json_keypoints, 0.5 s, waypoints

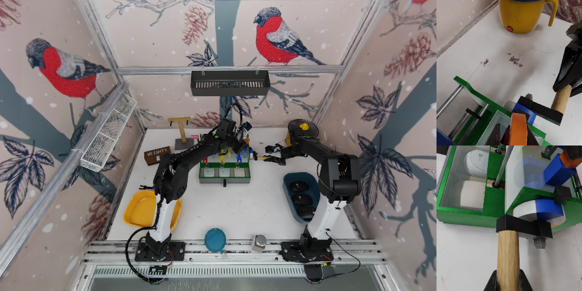R 402 -188 107, 20 73 -65, 96 0 29, 18. L 447 -79 171, 38 -72 -58, -88 -48 2, 22. Camera -150 55 848, 66 1 -75, 0 -100 -1
{"right": {"points": [378.1, -276.0, 185.6, 383.8, -188.1, 101.8, 420.5, -188.2, 113.1]}, "left": {"points": [401.3, 7.6, 241.0, 428.6, -88.8, 171.8, 465.2, -68.8, 170.9]}}

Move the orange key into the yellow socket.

{"right": {"points": [386.9, -277.0, 202.4, 403.0, -188.5, 121.9, 426.6, -188.6, 130.4]}, "left": {"points": [402.5, 6.8, 243.4, 431.1, -89.9, 175.1, 468.0, -69.5, 174.7]}}
